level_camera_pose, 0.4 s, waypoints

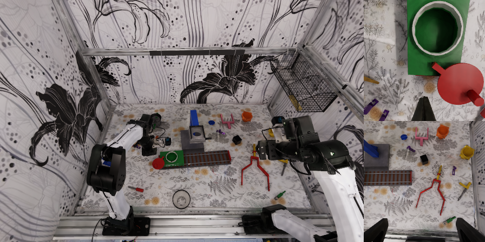R 332 579 342, -3 83 55, 100 0 6, 91. L -152 809 451, 21 98 3, 13 0 -99, 0. Camera 897, -1 77 64, 100 1 0
R583645335497583555600500506091 L462702363521598503513500401000

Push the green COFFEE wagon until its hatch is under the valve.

L463707365525597503508501400000
